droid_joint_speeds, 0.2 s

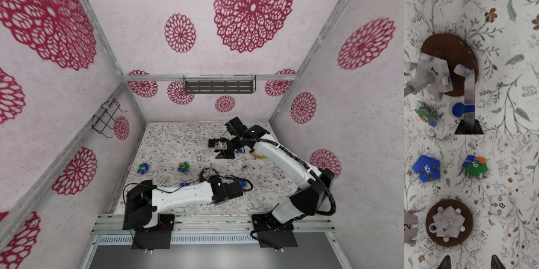R joints 34 96 95 -64 -27 -52, 277 -20 233, 6 58 -82, 100 2 9, 37. L joints -76 98 75 -61 -23 10, 139 3 115, 41 1 -91, -91 -8 -41, 9. Camera -56 59 799, 64 0 -77, 0 -100 0

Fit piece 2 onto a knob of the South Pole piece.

[0.03, 0.13, 0.15, -0.19, -0.05, -0.16, 0.62, 0.00, 0.00, 0.01, -0.01, 0.00, 0.00, 1.00]
